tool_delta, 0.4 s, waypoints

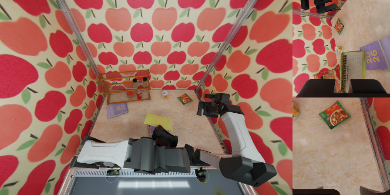R 431 599 329, 9 83 55, 99 0 -16, 74. L 65 433 173, 43 55 71, -20 83 -52, 0. Camera 799, 0 76 65, 100 1 0

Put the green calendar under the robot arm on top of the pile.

R500500500500500500501 L578527474542492499499
